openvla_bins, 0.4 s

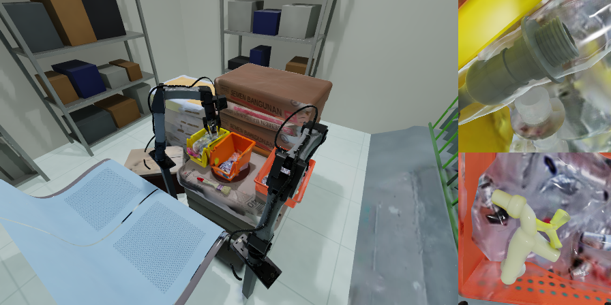R 298 86 895, -13 67 73, 35 -66 66, 81. L -94 -130 1183, 10 74 67, -98 19 -6, 58. Camera 841, 0 -75 -66

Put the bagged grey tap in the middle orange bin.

128 128 128 128 128 128 224 129 139 136 128 128 128 156
